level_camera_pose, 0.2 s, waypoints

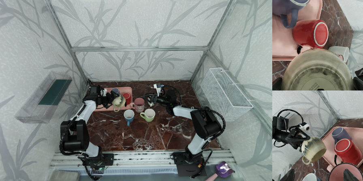R 72 675 512, -93 5 36, 31 64 71, 65. L -170 723 511, 59 63 50, 59 -76 26, 95. Camera 889, 0 77 64, 100 0 0
R518669378407505536531564571065 L457681378559563550559424526095

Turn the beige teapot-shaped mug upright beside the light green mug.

R517665377406497535526562574066 L475663374578534553529406518054
